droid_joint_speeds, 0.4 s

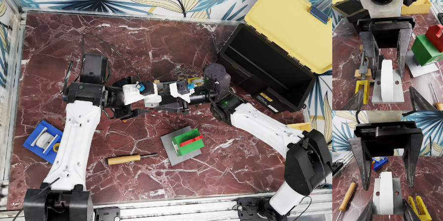R joints 32 118 76 17 -60 -23, 353 91 165, -9 97 -20, 100 9 -1, 40. L joints -6 98 76 -48 54 69, 351 131 177, 10 -82 -56, -99 -9 -4, 66. Camera 153 197 857, 23 -18 -96, -4 -98 17

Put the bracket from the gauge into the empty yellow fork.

[0.00, 0.00, 0.00, 0.00, 0.01, 0.00, 1.00, 0.00, 0.00, 0.00, 0.00, 0.00, 0.00, 0.75]
